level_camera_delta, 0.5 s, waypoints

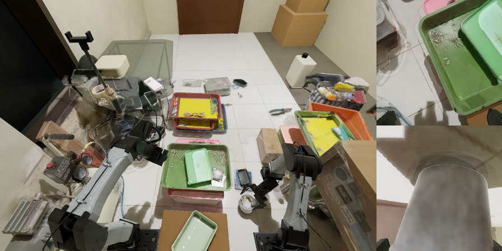R 302 968 264, -61 73 -32, 47 1 -88, 92. L -163 637 379, 19 90 38, 89 0 -45, 91. Camera 1041, -2 76 65, 100 3 0

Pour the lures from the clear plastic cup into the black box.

R507500494501497498501 L500500500500500500501
